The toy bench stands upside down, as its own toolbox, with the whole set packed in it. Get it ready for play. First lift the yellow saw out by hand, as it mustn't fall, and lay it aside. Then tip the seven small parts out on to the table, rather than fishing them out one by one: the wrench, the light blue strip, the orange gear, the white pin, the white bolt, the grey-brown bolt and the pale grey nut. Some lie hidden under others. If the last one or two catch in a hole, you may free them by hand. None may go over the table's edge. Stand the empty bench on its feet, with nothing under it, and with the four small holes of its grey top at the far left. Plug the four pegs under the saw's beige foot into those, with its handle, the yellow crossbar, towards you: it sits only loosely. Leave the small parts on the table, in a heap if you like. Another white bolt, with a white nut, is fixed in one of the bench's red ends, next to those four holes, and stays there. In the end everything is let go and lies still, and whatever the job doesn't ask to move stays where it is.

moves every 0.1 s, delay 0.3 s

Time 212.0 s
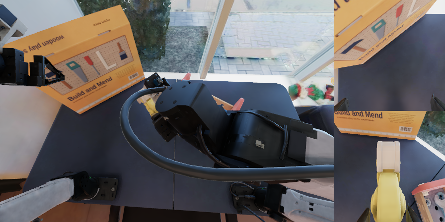C564 R494583290450563559576498565040 L421561304503587548600500494092

R473495510507509505490
R469492510508509507490
R462497509508508507490
R472497508506507505490
R473497509506508505490
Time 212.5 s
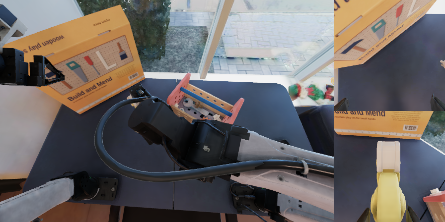C564 R482591290453562563579498562040 L421561304503587548600500494092

R468495509507508507490
R462499507507507507490
R471498505506506505490
R472499506506506505490
R467497507507507506490
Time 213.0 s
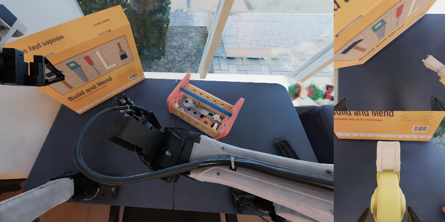C564 R470600290454561565581498559040 L421561304503587548600500494092

R461500506507507507490
R470499505506506505490
R472502505506506505490
R469501507506506506490
R464506506506506506490
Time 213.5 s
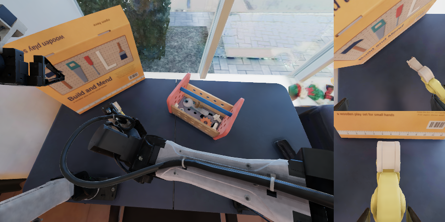C564 R458611288456561566582497557040 L421561304503587548600500494092

R473503505506505505490
R476505504506505505490
R477503506506505506490
R476503506506505506490
R480505505506504505490
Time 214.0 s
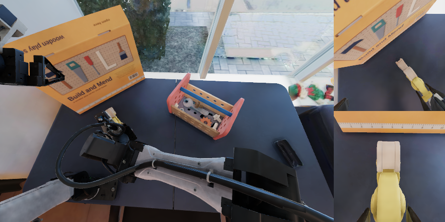C564 R449620288457561567583497556040 L421561304503587548600500494092

R484498505506504505490
R488499504505504504490
R489501504504503503490
R490503503504503503490
R490505502503503502490
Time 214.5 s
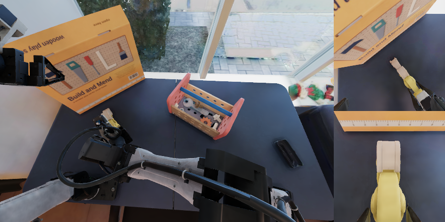C564 R444625289456558569584498554040 L421561304503587548600500494092

R491506502503502502490
R492508501503502502490
R493507501
R494508501
R495510500
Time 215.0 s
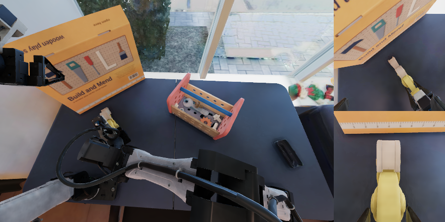C564 R442626289456555571585499553040 L421561304503587548600500494092

R495510500
R496510500
R496510500
R496510500
R497510500
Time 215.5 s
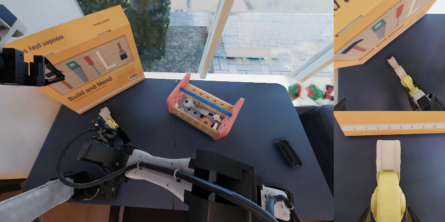C564 R441626289456555571585499553040 L421561304503587548600500494092

R498510499
R499510499
R499510499
R501509499
R501509499
